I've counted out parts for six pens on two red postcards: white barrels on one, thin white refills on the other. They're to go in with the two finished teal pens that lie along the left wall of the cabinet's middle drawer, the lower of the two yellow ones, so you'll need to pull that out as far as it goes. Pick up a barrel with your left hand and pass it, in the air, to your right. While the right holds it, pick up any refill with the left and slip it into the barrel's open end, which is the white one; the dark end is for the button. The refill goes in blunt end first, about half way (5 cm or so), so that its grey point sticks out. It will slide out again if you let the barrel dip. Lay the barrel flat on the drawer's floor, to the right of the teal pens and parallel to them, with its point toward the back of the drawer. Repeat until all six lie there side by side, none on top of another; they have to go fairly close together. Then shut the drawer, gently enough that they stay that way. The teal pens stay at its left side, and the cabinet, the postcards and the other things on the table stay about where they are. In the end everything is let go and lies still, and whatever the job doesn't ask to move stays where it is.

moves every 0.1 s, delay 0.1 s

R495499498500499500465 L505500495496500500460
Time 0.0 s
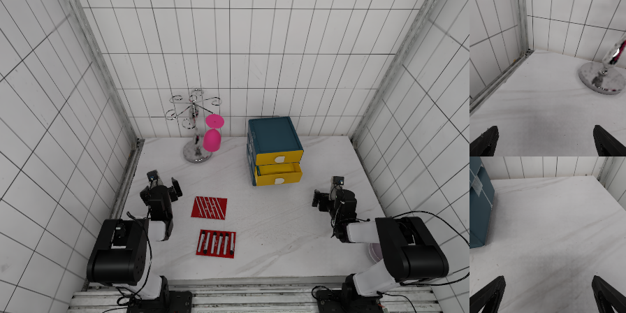C550 R598712376510547588599498490095 L429700379470531590594494534094

R491498495500499500465 L510500490493501500460
R483496491500498500482 L519498480487502500460
R476493487501497500500 L524496473483502501460
R470490484501497501500 L527499467477501501469
R468490483501497501500 L526505464473501501489
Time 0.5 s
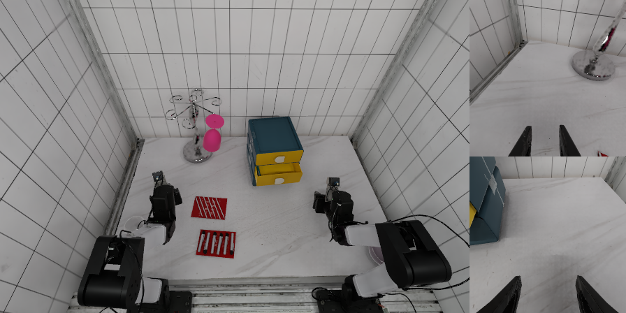C550 R592710374506547588600498495060 L436698374475540588596497529021

R479494487 L515511470477499501500
R479496486499500500500 L513516465475499502500
R477497485499501500500 L515517462474499502500
R480497487 L514508470480500502500
R478495488500500500500 L515503469481500501500
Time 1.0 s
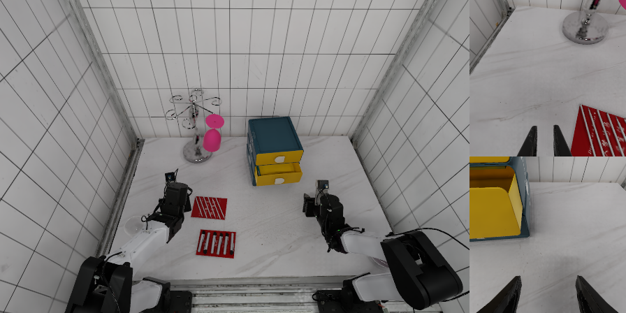C550 R579707370498545589600499502060 L447700364479563575597504523015

R478495488500501500500 L516505465479500501500
R482494490 L513503471483500501500
R477490492501500501500 L516503468482501501500
R476487495502501501500 L516507465479501501500
R479487498503501501500 L514506470482501500500
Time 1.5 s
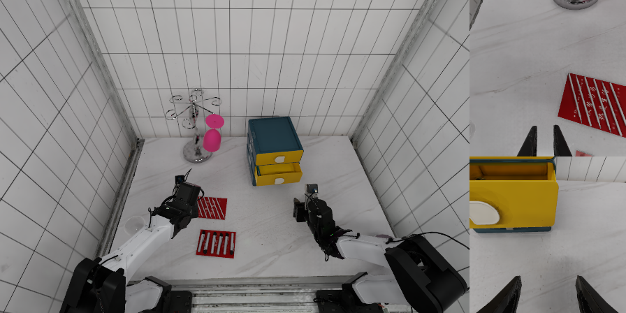C550 R568706365494546589600498507060 L455701355482577561598508518015

R475485499504500501500 L518508469480503499500
R474486499503501501500 L519511464478503499500
R478488499 L517508470482503499500
R478490500502501501500 L520509467481504499500
R482493501501502500500 L520510465479504498500
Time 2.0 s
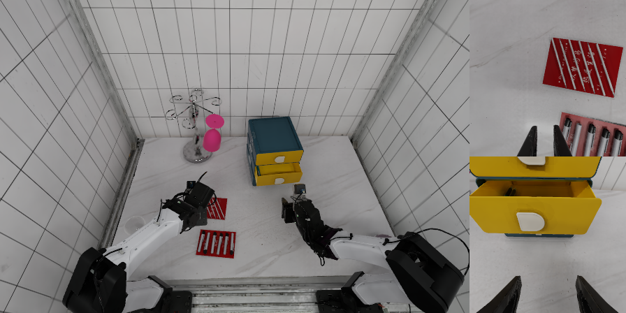C550 R556702363489543590599499513060 L464704346487588545599509510015

R486495501 L518508470482504499500
R487494501501501500500 L520509468480504498500
R492494501 L520509467480504497500
R492496501 L518507470482504498500
R495496502 L516507472483503498500
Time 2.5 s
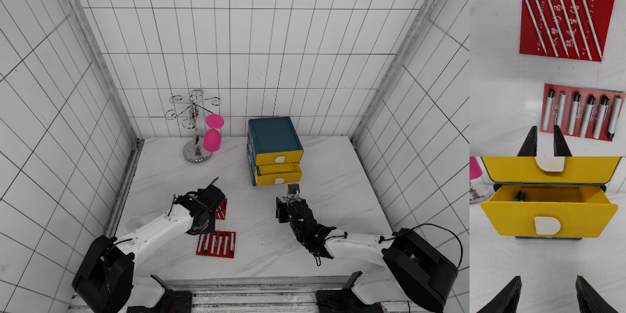C550 R550700363487542590599499514060 L473708335493597525600507500015

R498497502 L514506474485502498500
R501497502 L513505477486502498500
R500497502 L510504479488502498500
R500497502 L508502482490502499500
R500497502 L506501485491502500500
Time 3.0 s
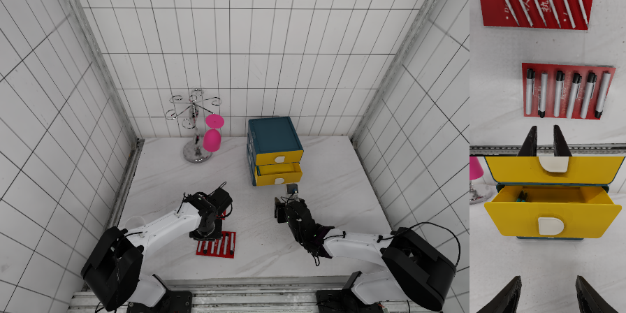C550 R549700363488542590599499514060 L479711329498599512600502495015

R500498502 L506501486492502500500
L505501487492501500500
L504501487493501500500
L504501487493501501500
L502500489494501501500
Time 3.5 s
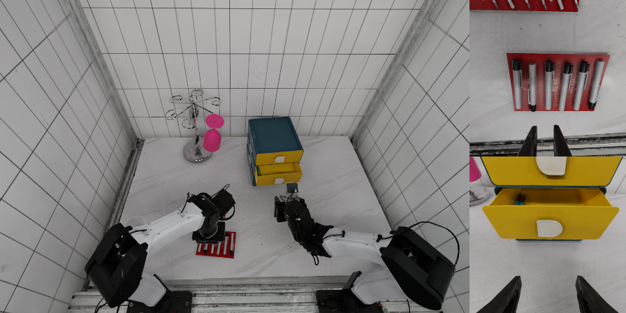C550 R550700363490542590599499512060 L482712325501600505600499492015

L500499491495500502500
L498498494496500502500
L497498494496500502500
L497498494497500502500
L497498495497500502500
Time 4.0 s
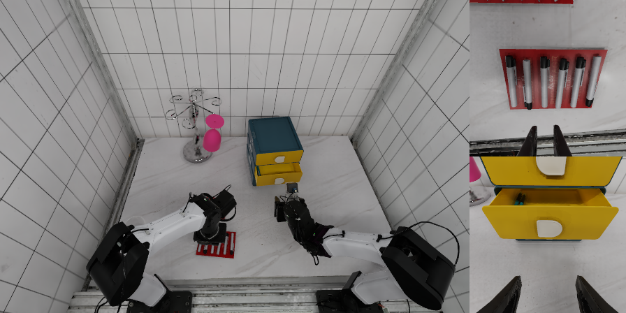C550 R550700363490542590599499512060 L483712324502600502600498492015

L497499495497500502500
L498499497
L498500497
hold
hold
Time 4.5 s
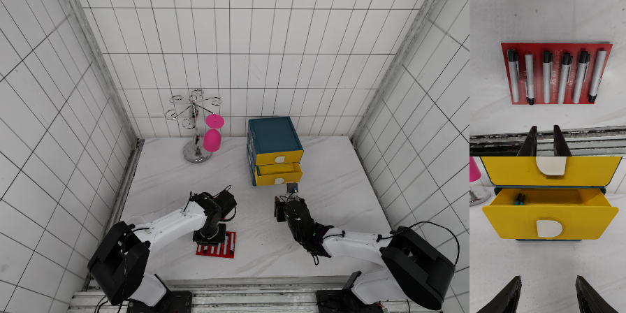C550 R550700363490542590599499512060 L483712323500600499600500492015

hold
hold
R499500509 L495503504502500499500
R498501518 L489506507503501499500
R498502530 L479512512505503498500
R499500535 L473514514506504497500
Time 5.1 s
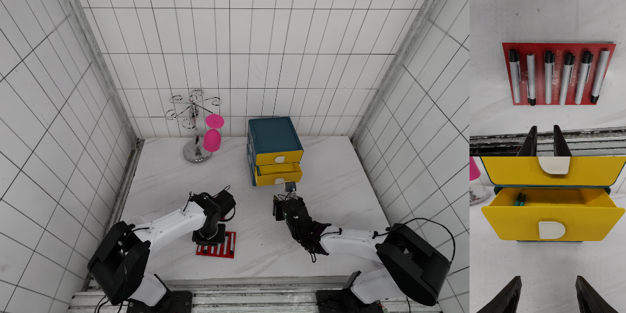C550 R549701366490543590599498512060 L481713323500600499600500492015

R498498529502498501500 L478511514507505496500
R496496522502497501500 L486511514507506496500
R496496517502496501500 L492513513507507497500
R498496514502497501500 L493512510506505498500
R499497513 L496512508505504498500
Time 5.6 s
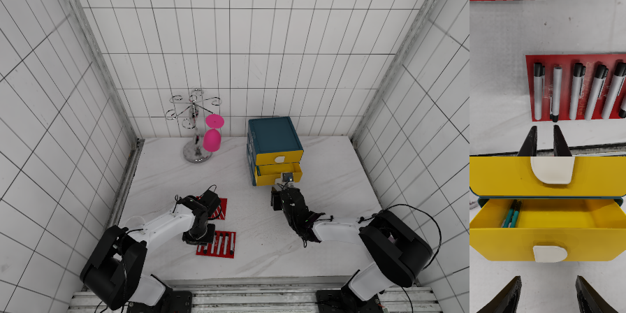C550 R548701375490543590599499511060 L474718326502600502599498490015

R498498512 L498511507504503498500
R498498512 L499512506504502499500
R500497510 L499511505503501499500
R500497510 L498509504
R500497511 L498506503
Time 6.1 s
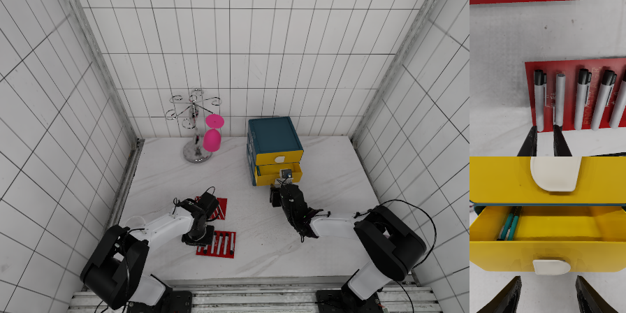C550 R547701378489542590599499512060 L473722327504600505599497487015

R500498512 L498505503
R501499510 L497505502
R501499507 L497505501
R501499505 L497504501
R501498504 L498502501
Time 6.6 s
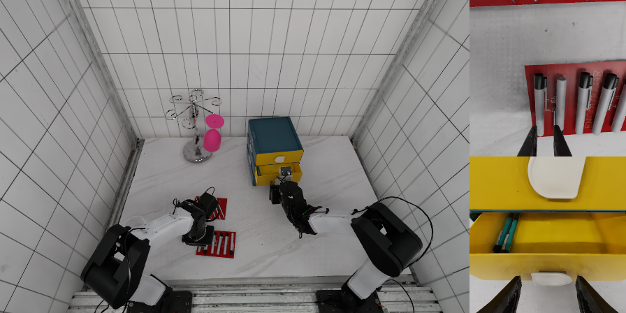C550 R547701381489542590599499512060 L473723327504600505599497487015

R501498504
R501497504
R501498504
R501498503
hold
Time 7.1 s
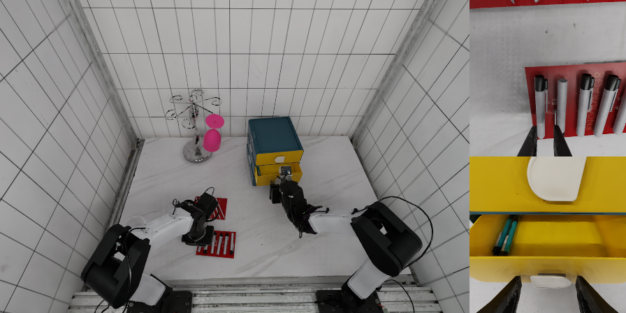C550 R547701382489542590599499513060 L473723328504600506599496486015

hold
hold
hold
L498500501
L497500502500501501500
L497500502
